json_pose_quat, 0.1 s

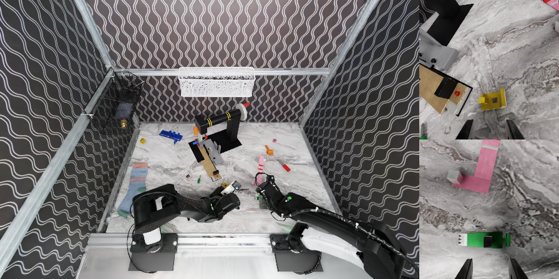R 186 -211 54, 49 -3 -87, -5 -100 1, 34. L 231 -11 61, 79 -25 -55, -53 -74 -42, 31. Camera -125 62 900, 63 0 -78, 0 -100 0
{"right": {"position": [0.186, -0.211, 0.054], "rotation": [0.010, 0.967, -0.025, 0.254], "gripper": 0.034}, "left": {"position": [0.231, -0.011, 0.061], "rotation": [0.052, -0.806, 0.358, -0.469], "gripper": 0.031}}

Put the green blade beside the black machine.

{"right": {"position": [0.188, -0.210, 0.056], "rotation": [0.010, 0.966, -0.026, 0.257]}, "left": {"position": [0.233, -0.021, 0.057], "rotation": [0.066, -0.806, 0.356, -0.469], "gripper": 0.032}}
